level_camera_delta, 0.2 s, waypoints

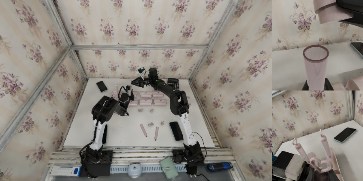R -21 677 641, -99 15 -1, 4 33 94, 21. L -39 771 640, 25 11 96, 97 -1 -25, 19. Camera 875, 1 77 63, 100 -1 0

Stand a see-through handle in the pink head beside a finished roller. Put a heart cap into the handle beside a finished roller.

R499505500500499500494 L500500500500500500494
